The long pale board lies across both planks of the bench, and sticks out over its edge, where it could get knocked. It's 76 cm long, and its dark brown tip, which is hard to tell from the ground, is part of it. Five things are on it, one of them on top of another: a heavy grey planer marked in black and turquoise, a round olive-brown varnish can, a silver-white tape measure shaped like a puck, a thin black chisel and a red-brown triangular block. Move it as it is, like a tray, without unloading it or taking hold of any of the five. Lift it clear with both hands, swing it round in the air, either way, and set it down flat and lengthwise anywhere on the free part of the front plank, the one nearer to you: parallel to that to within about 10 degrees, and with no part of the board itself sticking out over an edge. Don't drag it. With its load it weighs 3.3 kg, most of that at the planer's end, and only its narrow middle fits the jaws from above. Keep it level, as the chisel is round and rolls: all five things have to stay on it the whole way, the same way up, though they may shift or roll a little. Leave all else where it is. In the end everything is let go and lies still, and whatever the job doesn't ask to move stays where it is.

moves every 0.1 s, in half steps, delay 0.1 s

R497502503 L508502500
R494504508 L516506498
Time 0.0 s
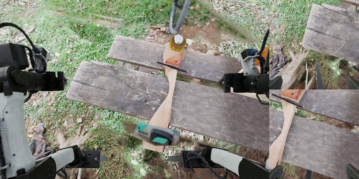C567 R593640315498589546600502502094 L415640318501589545600499500094

R486510518498502501500 L538514496500504500500
R479516528 L557520495502506499500
R473522538498506501500 L571518493504504501500
R473526545498508499500 L575510492511502501500
R476524544499510498500 L567506495513500501500
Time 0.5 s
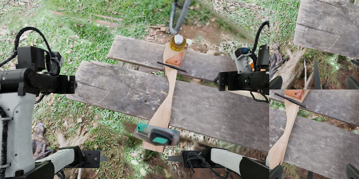C567 R588643319496590544600502504094 L428647316505592539600498492094

R476524544499512498500 L565508497513498501500
R478524543499512498500 L566512501513496501500
R475524546500512500500 L573514501511496501500
R481520538500512500500 L554506502512494499500
R481522538500512500500 L553504504512494499500
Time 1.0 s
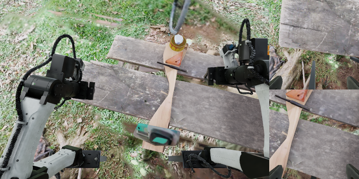C567 R582648326497591542600502502094 L444653314507592539599499485094

R479524539499510498500 L557508503512494499500
R474528542499510498500 L571516502512498499500
R479526537499510498500 L557512503510496497500
R479526537499510498500 L556516508510494497500
R479528537499510498500 L563518510508494498500
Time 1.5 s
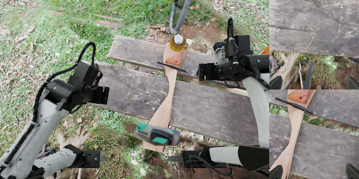C567 R578652332498591541600502499094 L456657312508591541598499482094

R473532540499510498500 L576530507506498500500
R478526535499510498500 L560524509506498500500
R478526535499510498500 L558524509506496500500
R478528535501510498500 L563522510508496498500
R473532538501510498500 L578528506508500498500
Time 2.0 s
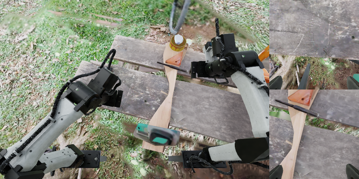C567 R572658337499592538600502497094 L470663311509591540597500478094

R478526535501508498500 L564524508506498498500
R478530533499508498500 L562524508506498498500
R478532533499510498500 L567524509508498498500
R474536536501510498500 L580526505508500498500
R477528531501508498500 L568518507508500498500
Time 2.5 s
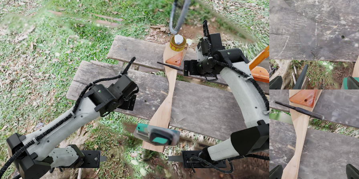C567 R567665342500593537600502495094 L484671310510592539596501473094

R479530530501508498500 L569516511509500495500
R479536528501510498500 L574510513511500493500
R473542532499510498500 L589512514511502493500
R478538527499508498500 L576506515511500493500
R480542524499508498500 L576506515511500493500
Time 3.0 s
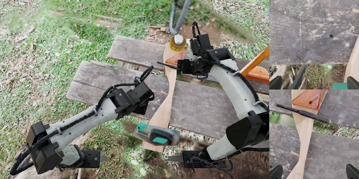C567 R562671347501593536600502493094 L498679308511592537595502468094

R481542522499508498500 L578508512511500493500
R477550523499508496500 L592514511509502494500
R480546518499508496500 L577512510509502494500
R481550515497508497500 L575514511509502494500
R483550513499510496500 L577514510509502494500
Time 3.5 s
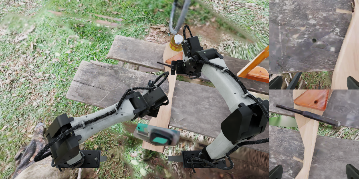C567 R558678350501594535600502491094 L510685308512592537593502465094

R483554515499510496500 L586516510509502494500
R482562511497508497500 L591524507509504495500
R484560510497508497500 L583524507507504496500
R488548507499508496500 L569516509507502494500
R489542507499508496500 L559512511507500494500
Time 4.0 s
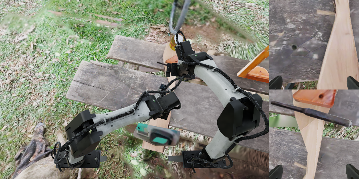C567 R555687351502595533599502488094 L525692307514592537592502460094

R491536505501506496500 L552510509507500494500
R495536503499506496500 L552508509507500494500
R496532501498506494500 L543508505507500496500
R496530501498506494500 L536504505507500496500
R498528499498506494500 L533502506507500496500
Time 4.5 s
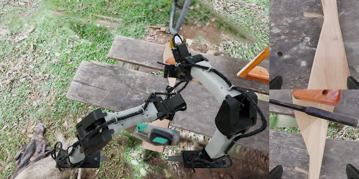C567 R554691352502594533599502487094 L531696307516592537591501458094

R498528499499504496500 L531500508507500496500
R499528498497504497500 L532502510507498496500
R499524498497504495500 L527500509505498497500
R499524498497504495500 L527502507505500497500
R499524496497504495500 L524500506505500497500
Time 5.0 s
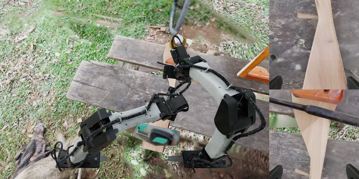C567 R553693352503595533599502487094 L533698308516592537591501458094

R499520498499504496500 L522498506505500497500
R499520496499504496500 L522496504505500497500
R499518498498504494500 L520494505505500497500
R499514498498504494500 L519494503505500497500
R499512498499504496500 L518494504506500498500
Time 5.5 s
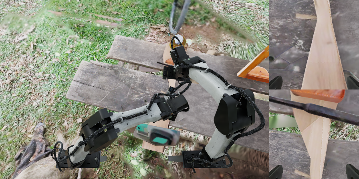C567 R553694351503594533599502486094 L534699308516592537590501457094

R501512498499504496500 L518494504506500498500
R502512499 L514494505506498498500
R501512498 L505496505
R501508498 L502498506
L499500504
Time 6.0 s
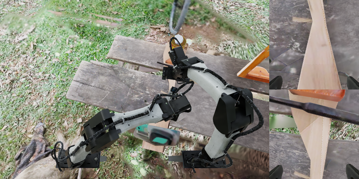C567 R553696351505595532599500485094 L536698308517591539590501457094

hold
hold
hold
hold
R503506495494498500500 L505506497496500501500
R508514492490496501500 L511510493494502502500
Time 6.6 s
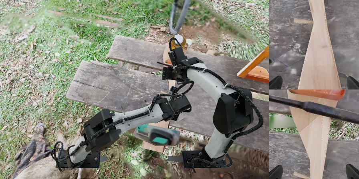C567 R553696351505595532599500484094 L537698309517590540591501458094

R507526488482496503500 L508518492489502505500
R506534484474496505500 L501526487486502508500
R501536481471496506500 L491532482480502510500
R500530484469496508500 L486538477476502513500
R500520485472496510500 L481536476475502513500
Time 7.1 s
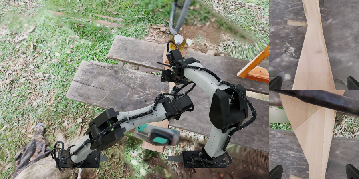C567 R553704350506597522599498485094 L539701309516592537591501458094

R498518486472496510500 L481536476475502513500
R500514484472496510500 L479532475476502511500
R499512482472496510500 L476528473476502511500
R501508479475496509500 L477526475478500510500
R501506479477496508500 L477524477480500510500
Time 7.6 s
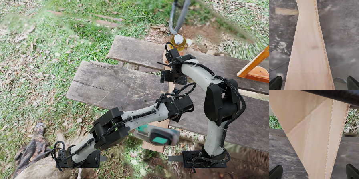C567 R553709349504599510599497484094 L540706306514595530590501457094

R501504481479496508500 L478522479482500509500
R500502485482496509500 L476520480482500509500
R503500487484496509500 L476518480483500507500
R503498487486496508500 L476518481484500509500
R503496489488496507500 L476518481486500508500
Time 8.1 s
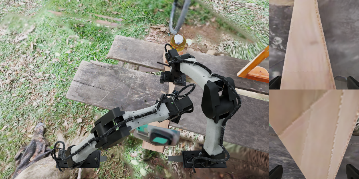C567 R553711347503600504599497485094 L539708305513596526590500457094

R501496489489496507500 L476518481486500508500
R502494491489496507500 L477518483486498508500
R502494491489498507500 L475518484486500508500
R502494491489498507500 L475518484486500508500
R502494491491498506500 L475518484488500507500
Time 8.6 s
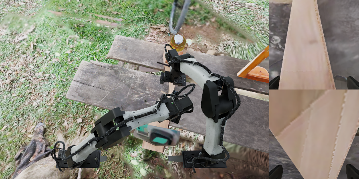C567 R553712347502600502599498485094 L540708304513596525590499457094

R502494491493498506500 L475516484488500507500
R502496491495498503500 L476516486490500509500
R498496494 L477514492492500508500
L484510494495500505500
L491506498
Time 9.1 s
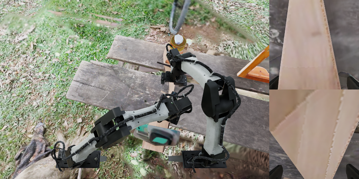C567 R553711346500600499599500486094 L537710303510597521590500457094

L496502499
hold
hold
hold
R501500502500500500460 L502498501500500500460
R501500502500500500460 L502498501500500500460
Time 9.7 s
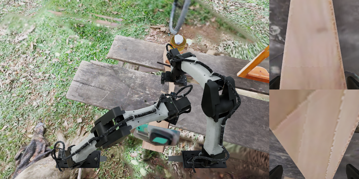C567 R553711346500600499599500486076 L536710302509598520590501457076

R501500502500500500460 L502498501500500500460
R502500501499500498460 L502498501502500499460
R502500501499500498460 L502498501502500499460
R502500501499500498460 L502498501502500499460
R500492506504500499490 L515472510506500492490
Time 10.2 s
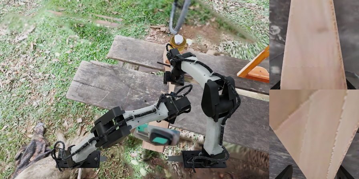C567 R553711346499600498599501486065 L536710302509598520590500457072

R499486511506500500490 L528446519512500484490
R499484511506500500490 L530440521514500484490
R497480513509500502490 L533430524516500481490
R496476516509500502490 L536418528517498479490
R496472516509500502490 L536416528519498478490
R496470518511500503490 L536416528519498478490
R496470518511500503490 L536414528519498478490
R496468518511500503490 L534414528519498478490
R496468516511500503490 L532412527518498481490
R497466513509500502490 L530410525518498481490
R495468512507500502490 L528414521514500482490
R494472508505500503490 L527416517510500483490
R494476508503500505490 L524424514508500485490
R493480506502500506490 L523430510505500486490
R493480506 L519434509505500488490
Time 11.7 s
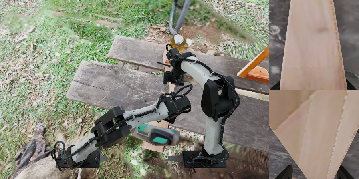C567 R553711346499600497599501486065 L536711302509598519590500457072

R495482503501500504490 L517440508504502491490
R495480503 L512442507504500491490
R497480503501500502490 L510444506502500493490
R497478503 L509446504502500493490
R499476502 L507446502501500496490
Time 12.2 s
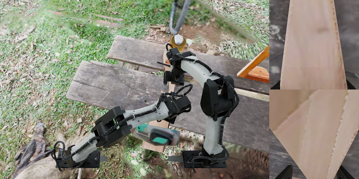C567 R553711346499600495599500486065 L536711302508598518590500457073

R499472502 L507448502
R499466504506500500490 L505448503
R499468504 L505452503503500497490
R501472504504500501490 L503456503
R501476502 L502458501
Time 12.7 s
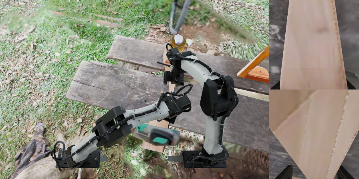C567 R553711346499600495599500486065 L536711302508598517590500457073

R501478502502500499490 L502462501504500499490
R501478502 L501462502
R501478502 L501462502
R501478502 L501462502
R501478502 L501462502
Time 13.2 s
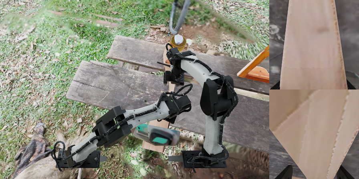C567 R553711346499600495599500486065 L536711302508598517590500457073

R501478502 L501462502
R501478502 L501462502
R501478502 L501462504
R501480502 L499462504
R501480502 L500464506
R501482502 L500464506
R501484502 L502466506
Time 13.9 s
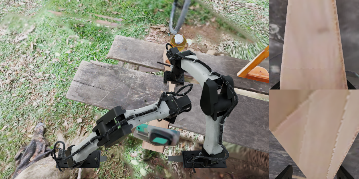C567 R552710345499600494599501486065 L536710302506599516590501457073

R503486503 L502468506505500495490
R503488503 L504470507505500495490
R505488505 L504472507505500495490
R505488505 L505472505505500495490
R505488505 L505472505505500495490
R505488505 L506474507505500495490
R505488505 L504474507505500495490
R505488505 L505474505505500495490
R505490505 L505474505505500495490
R503490505 L505476505505500495490
R503490505 L503478505505500495490
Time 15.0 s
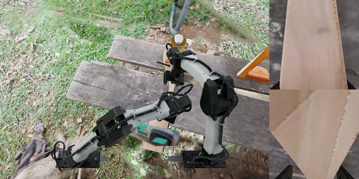C567 R552710345498600494599501486065 L535710302506599516590502457072

R503494503 L503480505
R502498506 L503484505
R500504506 L503488505
R498510507 L503494505
R498510507 L503494505
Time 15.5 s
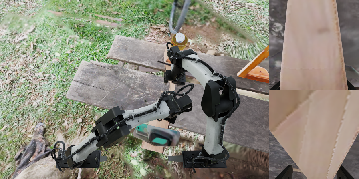C567 R553707345499600495599500485065 L536708301507598516590501456072

R498510507 L503494505
R498510507 L503494505
R498510507 L503496505
R498510507 L503496503
R500510506 L503496503
R498510507 L503496503
R499510504 L503496503
R499510502 L503498503
R501508502
R501508502
R501508502
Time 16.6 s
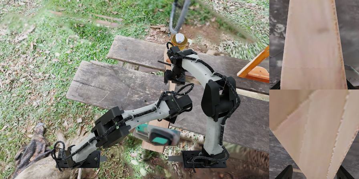C567 R553707345499600495599500485065 L536707302507598518590501456072

R500508500 L502502501
R500508500 L504504499
R500508500 L504504499
R502492501501502502490 L509488502499502496490
R503476505502506501490 L512472505499504496490
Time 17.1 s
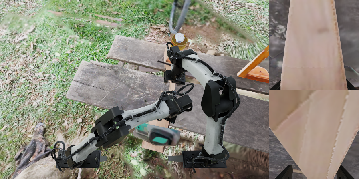C567 R553707345499600496599500485065 L536707302507598518590501457072

R505476503499506502490 L510462506499506496490
R507476502494508502490 L508450508497506497490
R513466509496512501490 L506440515497512497490
R518462512494518502490 L503438520495518497490
R526468512494526502490 L500444529495526497490
R532474512492534502490 L497450534495534495490
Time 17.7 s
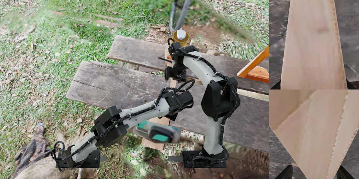C567 R553701349499600498598501483065 L535700306508598519589502454072

R538484511490542503490 L502458547495544491490
R540492512490550503490 L509462558498550486490
R539496508490554503490 L509464566502556483490
R535498505493558504490 L511466574503560481490
R526488503497558505490 L492474564498562486490
